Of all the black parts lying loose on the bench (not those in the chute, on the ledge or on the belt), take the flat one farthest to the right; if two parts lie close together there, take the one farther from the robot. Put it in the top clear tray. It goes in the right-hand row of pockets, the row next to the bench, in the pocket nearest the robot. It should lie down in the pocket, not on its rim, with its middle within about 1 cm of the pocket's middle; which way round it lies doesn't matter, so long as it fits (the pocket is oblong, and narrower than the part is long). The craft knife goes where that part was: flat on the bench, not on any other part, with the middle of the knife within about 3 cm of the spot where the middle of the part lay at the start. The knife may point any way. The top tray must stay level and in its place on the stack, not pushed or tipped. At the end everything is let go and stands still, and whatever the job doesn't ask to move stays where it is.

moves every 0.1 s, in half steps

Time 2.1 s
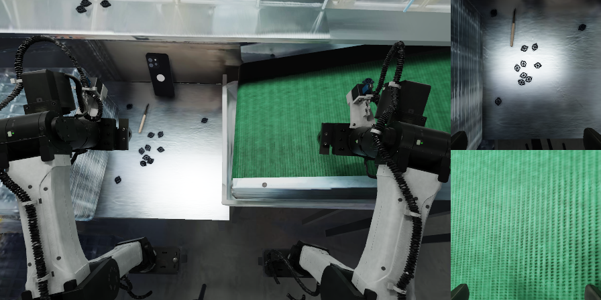C566 R571634316499587550600503497094 L430634319500588547600502496094

L514516516500508500494
L528534532502514498494
L540550548502520498485
L550554560506526499488
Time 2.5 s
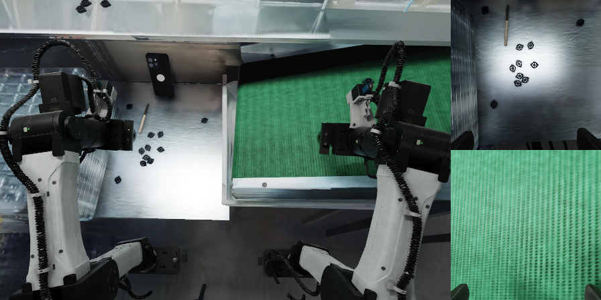C566 R571634316499587550600503497094 L433640322503590544600502491081

L553548568508528497494
L539530554510522497500
L541530556510524497488
L549534557511526495488
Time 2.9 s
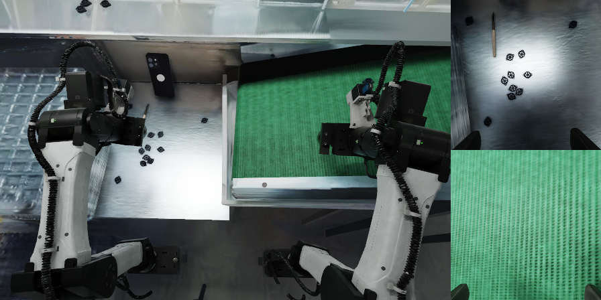C566 R571634316499587550600503497094 L438647329506589545598502482070

L560546563509532495494
L549538551507526495500
L549538551509526495489
L551536556511526493489
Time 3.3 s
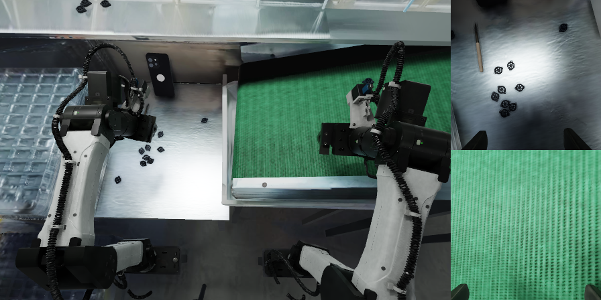C566 R571634316499587550600503497094 L444655336512588545596502472059

L560548561509530493494
L550538549507526495500
L552540550509526495489
L554540550509528493489
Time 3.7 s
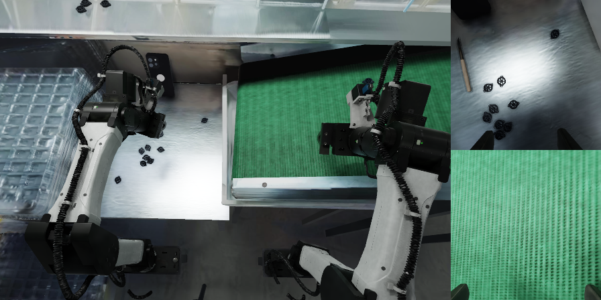C566 R571634316499587550600503497094 L449662343517588545593501462049

L561552557509532493494
L550544545507526493500
L551544543507528493491
L554542546509530493491
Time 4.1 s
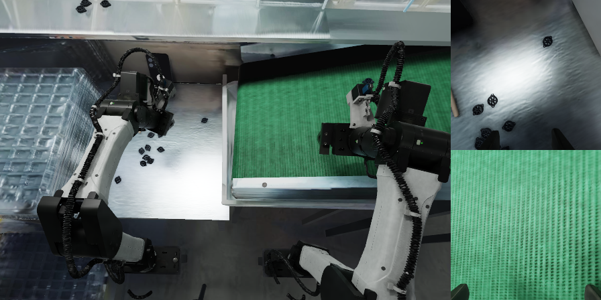C566 R571634316499587550600503497094 L454670350522587544588501453040

L563554553509534493495
L553544540507528493500
L553546540507530493500
L553546542509532493500
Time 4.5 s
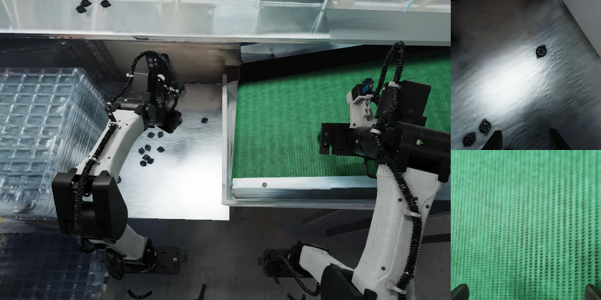C566 R571634316499587550600503497094 L460679357528586542583500444038

L560560547507536493500
L553544538507530493500
L551538539509530491500
L550526545513530492500
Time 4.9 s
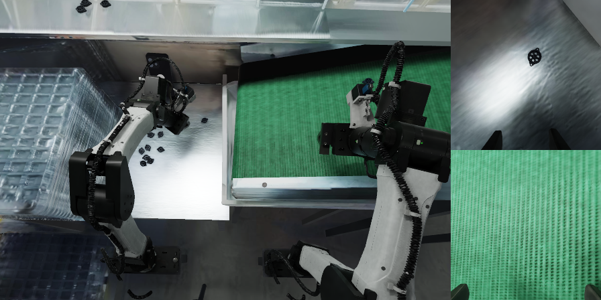C566 R571634316499587550600503497094 L465690361533587537576499435038

L552530548513530492500
L551528541511530491500
L544514532511526491500
L540506530511522491500
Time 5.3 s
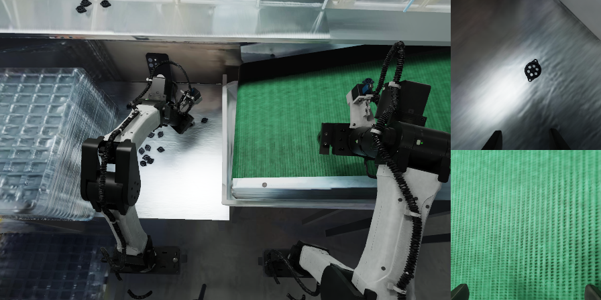C566 R571634316499587550600503497094 L468697365537586535570499429038

L539502528509520491500
L537504525507518491500
L535506521507516493500
L534506517505516493500
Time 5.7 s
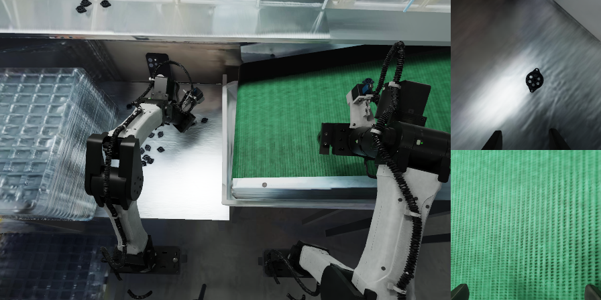C566 R571634316499587550600503497094 L470699368539585535567500425038

L534504517505516493500
L534506519505516493500
L532504517505514493500
L529500512505512493500
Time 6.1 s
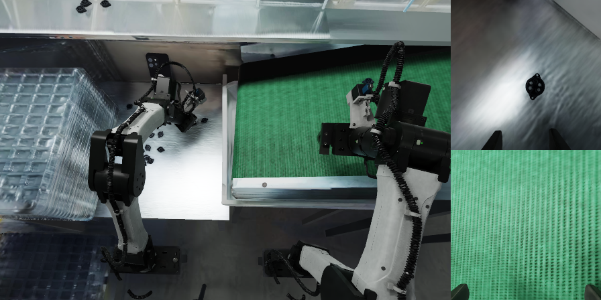C566 R571634316499587550600503497094 L471701369540585534565500424038

L527494510505512493500
L525492510505510493500
L525492508505510493500
L525492508505510493500
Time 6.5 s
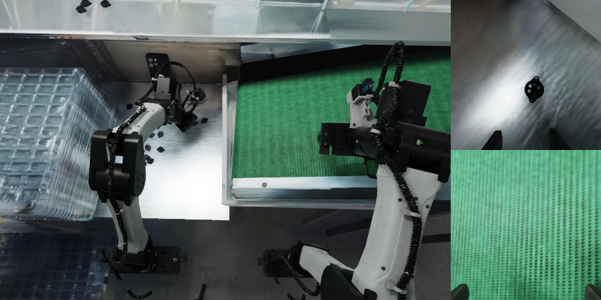C566 R571634316499587550600503497094 L472701370541585534564501423038

L521494507503508494500
L514496504503506496500
L506498503
hold
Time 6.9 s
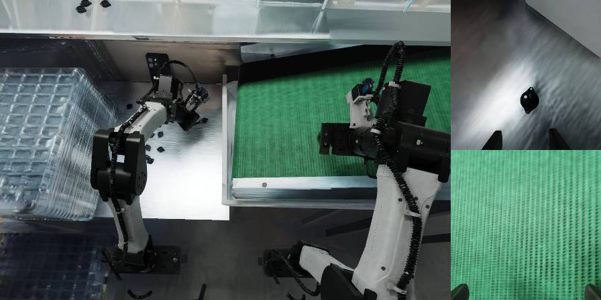C566 R571634316499587550600503497094 L475700371544583534561501421038

hold
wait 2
L511512506
L521522511
L528526514
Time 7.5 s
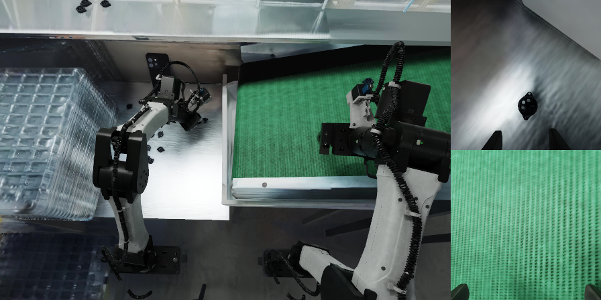C566 R571634316499587550600503497094 L477702371545583534559500419038

L524522513
L514516514
L506512515500492500500
L502512514500492500500
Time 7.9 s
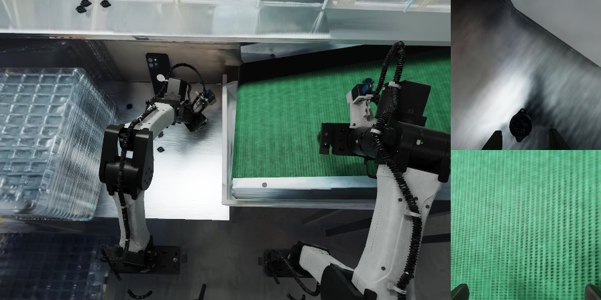C566 R571634316499587550600503497094 L480705372546583533558500418038

L502514512500492502500
L505516511500492502500
L507516509500492502500
L501510508500492502500
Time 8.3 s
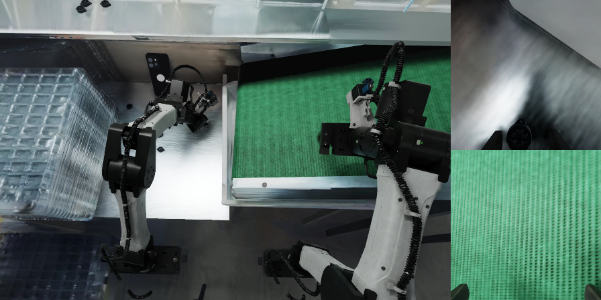C566 R571634316499587550600503497094 L482708373546582533558500418038

L497506508500492502500
L493502507500492502500
L493502507499492504500
L491504507497492504500
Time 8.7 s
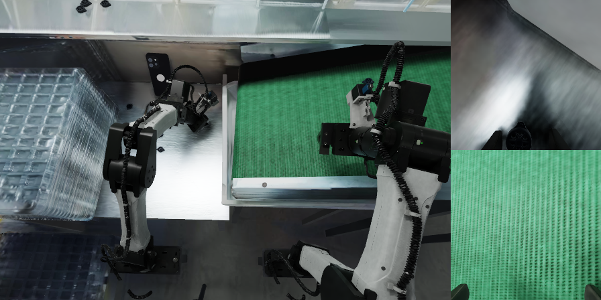C566 R571634316499587550600503497094 L482708373547582533558500418038

L491504505497492504500
L492504503497492504500
L492506501497494504500
L494504499
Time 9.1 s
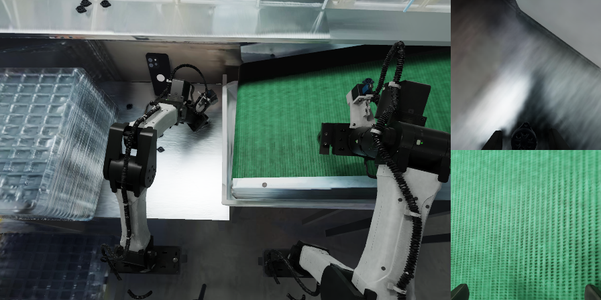C566 R571634316499587550600503497094 L482708374545582534560500420038

L496504497
hold
hold
hold
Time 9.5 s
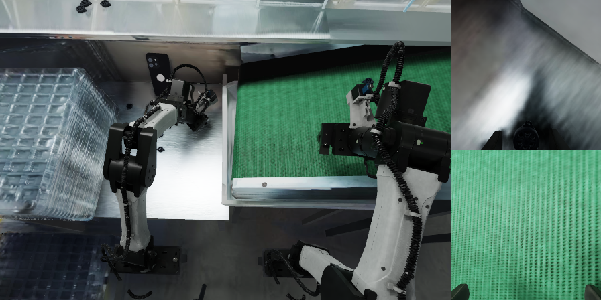C566 R571634316499587550600503497094 L481708374544583535561501421038

hold
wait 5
L500502498500500500472
L500502498500500500472
L501502496498500500485
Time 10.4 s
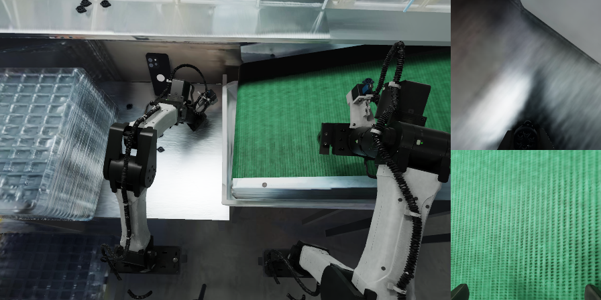C566 R571634316499587550600503497094 L481708374544583535561501421019

L500502498500500500492
L500502498500500500492
L500502498500500500492
L495478493
L489452488
L476424472500488500490
L463394461500478500490
L450370451504462499490
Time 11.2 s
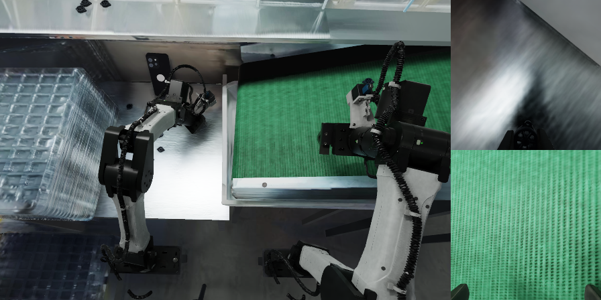C566 R571634316499587550600503497094 L479703369542584534564499423019

L444362454508452499490
L439374447506446499490
L435388446502442500490
L433400444500440500490
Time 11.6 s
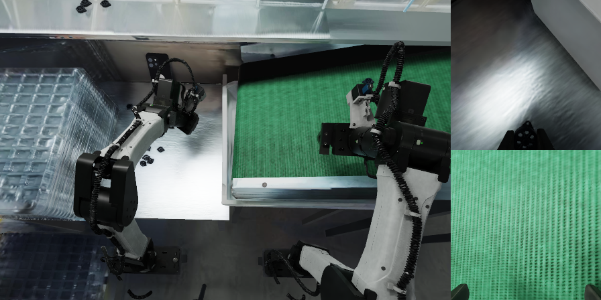C566 R571634316499587550600503497094 L474688362535583543578500437019

L433406444500440500490
L430408440502440500490
L426410439502438502490
L422412435502438502490
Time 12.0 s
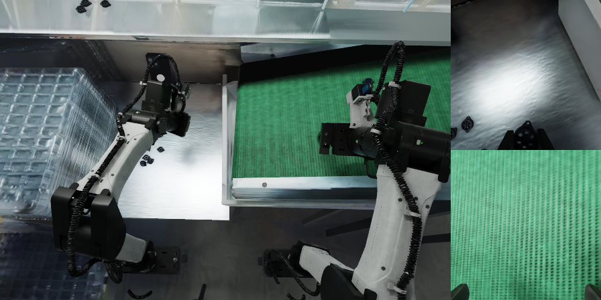C566 R571634316499587550600503497094 L465674352521583552593500463019

L419416432502438502490
L415420426500438502490
L412424421500438502490
L408424419500438502490
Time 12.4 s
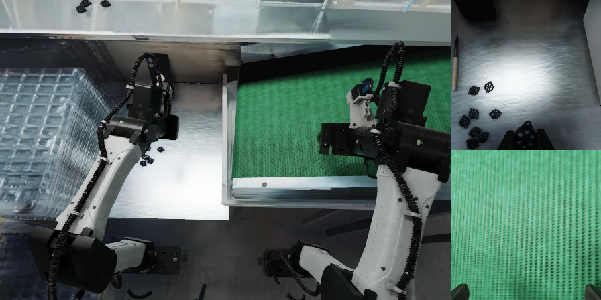C566 R571634316499587550600503497094 L456663341507584554599500488019

L404420418502436502490
L398414417504436503490
L398406417506436503490
L404410420508440503490
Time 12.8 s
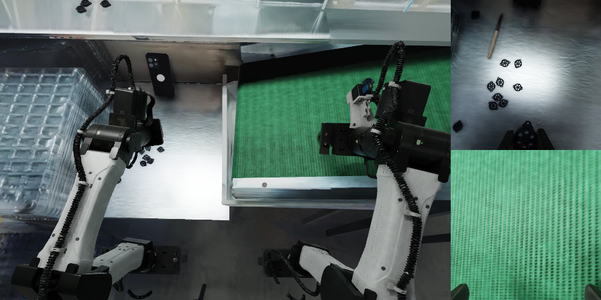C566 R571634316499587550600503497094 L445654330492585553599500515019

L410418421505444505490
L421432430505454505490
L423436431505454505490
L421434426505452505490
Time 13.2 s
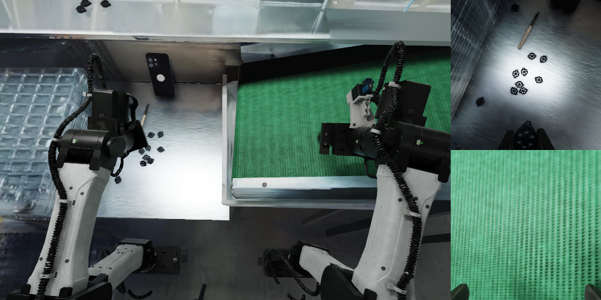C566 R571634316499587550600503497094 L436648322482585549594501534019

L430436434507458505490
L429434430507456505490
L428436425507456505490
L433440430507460507490
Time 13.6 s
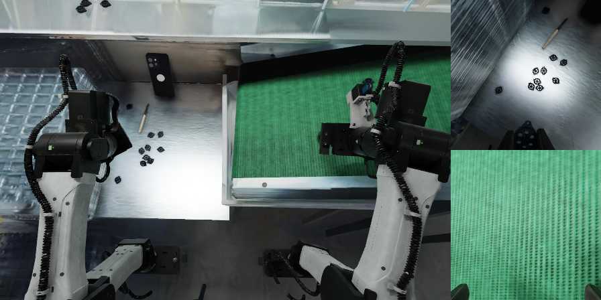C566 R571634316499587550600503497094 L426641314471585544585501553019

L432442426507458507490
L428446421505456507490
L435450430505460507490
L432454426507460507490
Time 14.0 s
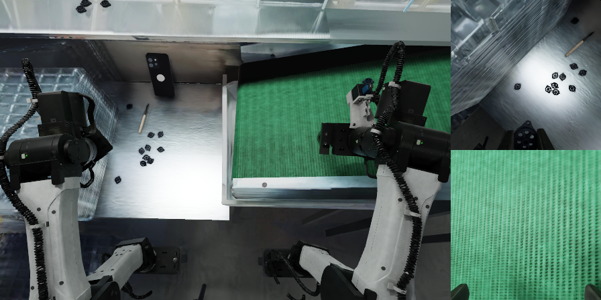C566 R571634316499587550600503497094 L418637306463585537573501568019

L430458424507458507490
L435462428507462507490
L437464429507462509490
L436468426507462509490
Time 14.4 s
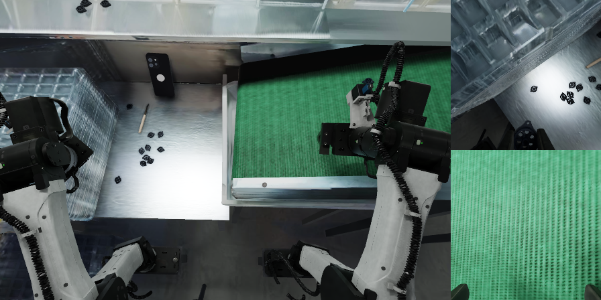C566 R571634316499587550600503497094 L408635298457585529558502581019

L441470431505464509490
L445474434505468509490
L452476441505472509490
L451476445505474511490
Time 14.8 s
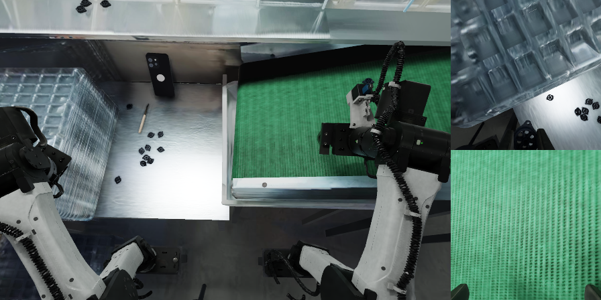C566 R571634316499587550600503497094 L400635291452585521543502590019

L460478454505480509490
L476478468505490509490
L479478475505492509490
L481480479507494509490
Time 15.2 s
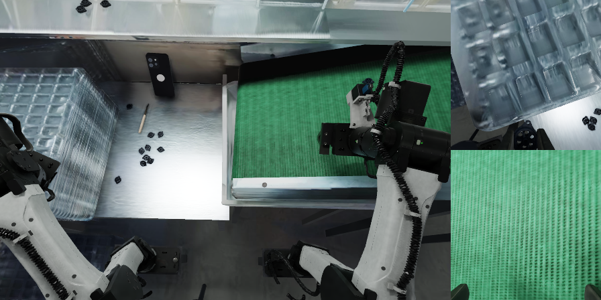C566 R571634316499587550600503497094 L395635285450585515534503594019

L479480479507492509490
L480480483507492509490
L482482487507494509490
L480482487507494509490
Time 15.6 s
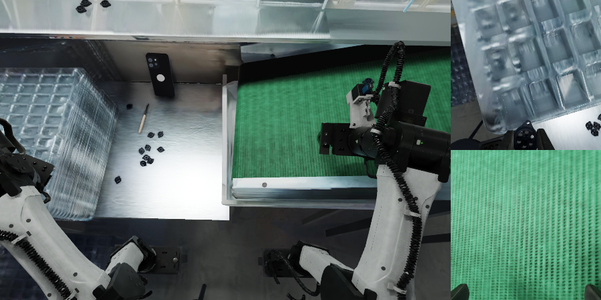C566 R571634316499587550600503497094 L393635283449585513529503596019

L478482487507494509490
L481484489507496509490
L487484494507498509490
L490484499505500507490
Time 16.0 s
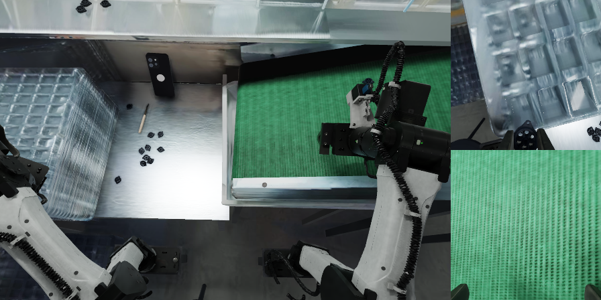C566 R571634316499587550600503497094 L391635281448585511526503597019

L492486499505500507490
L494486499505500507490
L494486499505500507490
L494486497505500507490
L496488497503502506490
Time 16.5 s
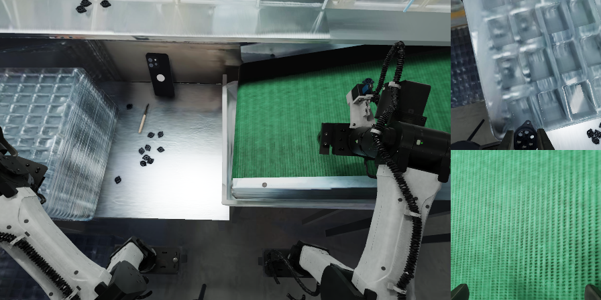C566 R571634316499587550600503497094 L390634282447584512526503597019

L498490498
L502490498
L502494498
L502498498
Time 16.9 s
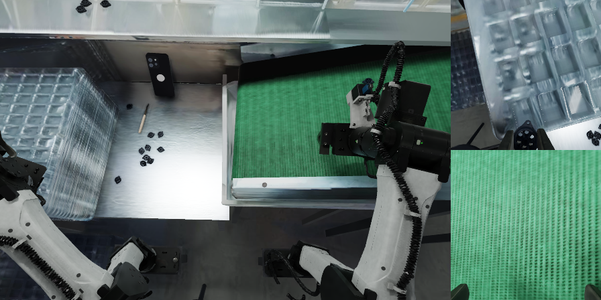C566 R571634316499587550600503497094 L390633281446583513527502596019

hold
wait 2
L494512499
L488522500
L486528500
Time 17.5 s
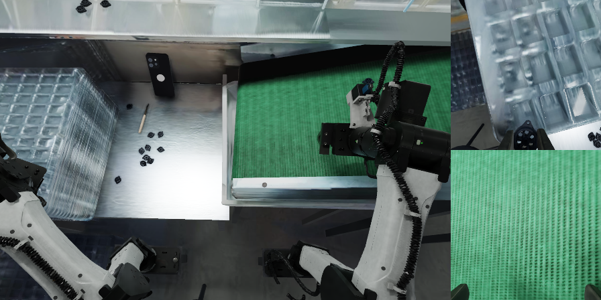C566 R571634316499587550600503497094 L389635281445583513526502596019

L486524502
L489520505
L491518505
L495520503
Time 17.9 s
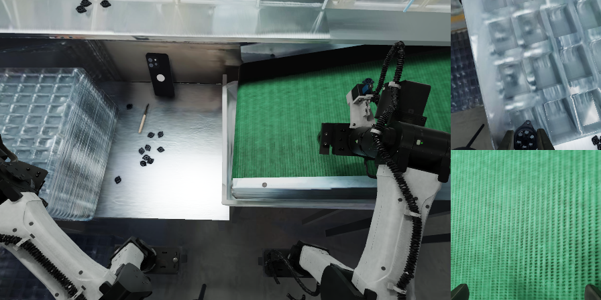C566 R571634316499587550600503497094 L388638281445583513526503596019

L494520503
L494520503
L495514503
L497508504
